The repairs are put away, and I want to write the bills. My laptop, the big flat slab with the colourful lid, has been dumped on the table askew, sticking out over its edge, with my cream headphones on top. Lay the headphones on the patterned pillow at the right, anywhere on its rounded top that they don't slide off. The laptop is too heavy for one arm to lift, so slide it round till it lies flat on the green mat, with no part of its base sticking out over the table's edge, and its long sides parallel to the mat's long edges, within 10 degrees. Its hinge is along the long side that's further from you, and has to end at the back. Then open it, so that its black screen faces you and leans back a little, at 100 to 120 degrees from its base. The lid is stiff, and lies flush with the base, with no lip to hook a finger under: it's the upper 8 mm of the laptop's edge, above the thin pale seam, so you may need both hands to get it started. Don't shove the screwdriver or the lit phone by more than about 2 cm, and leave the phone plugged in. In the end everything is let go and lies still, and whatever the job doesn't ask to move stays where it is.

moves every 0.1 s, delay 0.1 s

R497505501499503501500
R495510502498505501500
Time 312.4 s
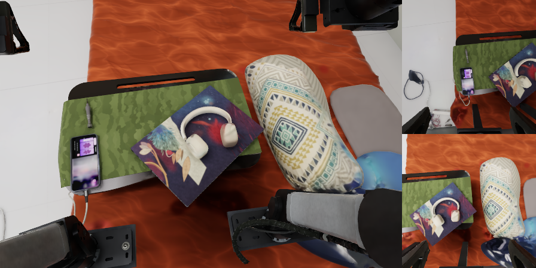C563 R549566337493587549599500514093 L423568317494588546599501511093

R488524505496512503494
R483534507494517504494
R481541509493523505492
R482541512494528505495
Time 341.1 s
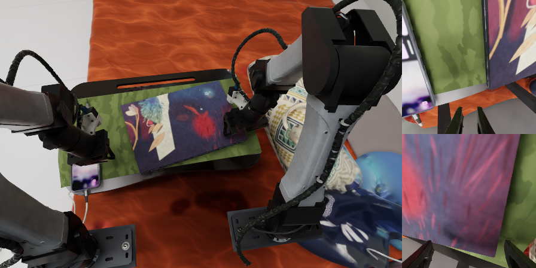C563 R535668335478597491591524535084 L444656307531595504593468519019

R501504496 L499498499
R500502499 L499498500
L499498501
L499498502
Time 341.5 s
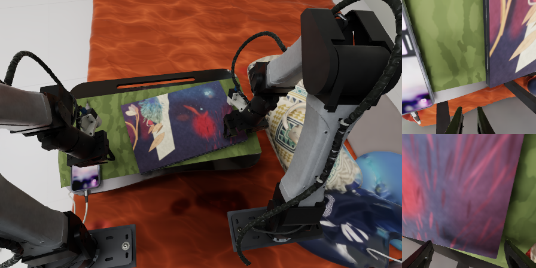C563 R535669334478597491591524535084 L444655306533594503592467520019

L499498503
L499499503
L499499503
L499499503
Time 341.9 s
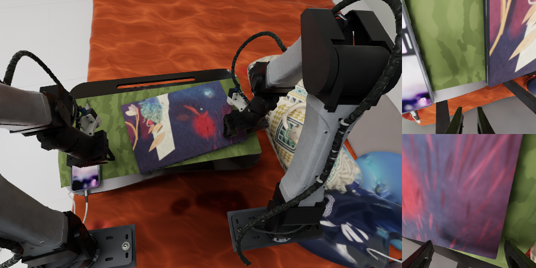C563 R535669334478597491591524535084 L444655306533594503592467520019

L499499503
L499499502
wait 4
R497501498
R495501497
R488500493498499503500
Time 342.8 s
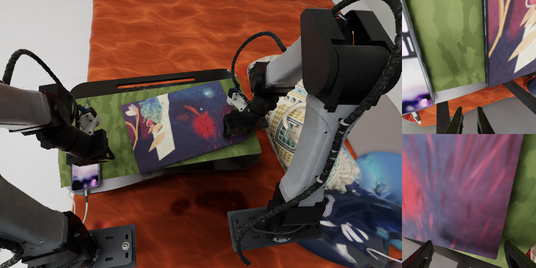C563 R534669334478597491591524535084 L444655307533594504592467520019

R484499491497499506500
R479497488495499509500
R472495483493499514500
R466493479491499517500
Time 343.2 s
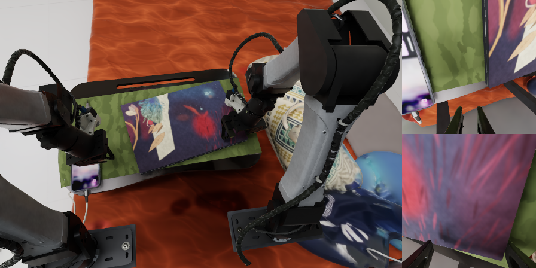C563 R533669333478597490591524535084 L444655307533594504592467520019

R459491474489499521500
R454489470488499523500
R449487467487499525500
R444487465487500526500
R440486464487501527500
R436485464488501528500
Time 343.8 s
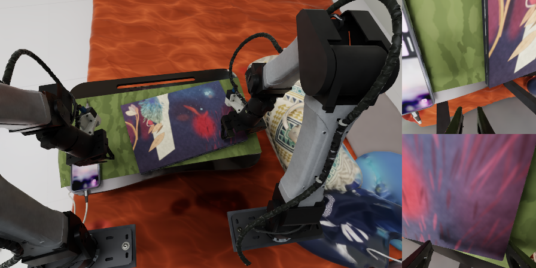C563 R533669333479597492592522533085 L444655307533594504592467520019

R436485464487500529500
R437484464487499530500
R435484465487499530500
R436483466488499530500
